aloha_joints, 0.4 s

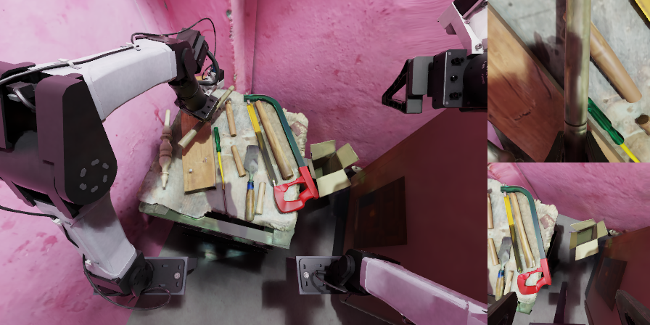R joints -12 77 99 -84 -7 -12, 275 -279 315, 47 3 -88, 3 -100 -2, 92. L joints -16 118 93 -53 5 14, 419 108 73, 17 -13 -98, -51 -86 2, 20. Camera 54 0 561, 40 -1 -91, 0 -100 1
[-0.273, 2.060, 1.617, -0.927, 0.079, 0.252, 0.21, -0.215, 1.350, 1.720, -1.472, -0.125, -0.213, 1.00]

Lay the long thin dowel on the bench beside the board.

[-0.337, 2.179, 1.816, -0.976, -0.079, -0.347, 0.00, -0.215, 1.350, 1.720, -1.472, -0.125, -0.213, 1.00]
